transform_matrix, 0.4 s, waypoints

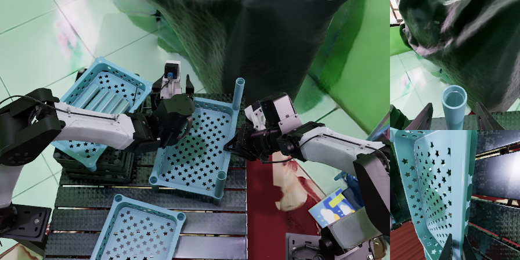R 227 -138 66, 9 71 -70, -8 -69 -72, 11. L 366 13 152, 98 2 -18, 2 -100 -1, 54. Camera -220 -93 988, 47 5 -88, 11 -99 0
right matrix: 0.993 -0.076 0.094 0.227 -0.120 -0.692 0.712 -0.138 0.011 -0.718 -0.696 0.066; gripper: 0.011
left matrix: 0.184 0.020 0.983 0.366 -0.008 -1.000 0.022 0.013 0.983 -0.012 -0.184 0.152; gripper: 0.054

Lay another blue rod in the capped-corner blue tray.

right matrix: 0.990 -0.135 0.045 0.212 -0.132 -0.750 0.649 -0.153 -0.053 -0.648 -0.760 0.044; gripper: 0.000
left matrix: 0.171 0.020 0.985 0.368 0.013 -1.000 0.018 0.012 0.985 0.010 -0.171 0.162; gripper: 0.055
